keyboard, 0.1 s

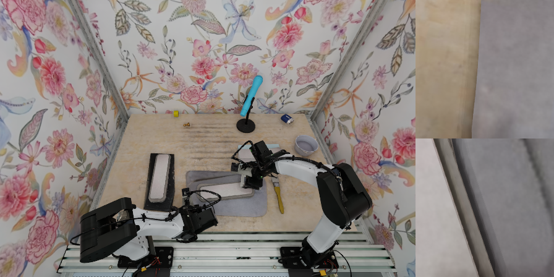R 171 822 428, -36 92 14, 19 -8 98, 64. L -83 847 307, -9 73 68, 98 -4 17, 38. Camera 863, 0 77 64, 100 1 0

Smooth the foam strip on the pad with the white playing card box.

R> d4 x10 L> x1
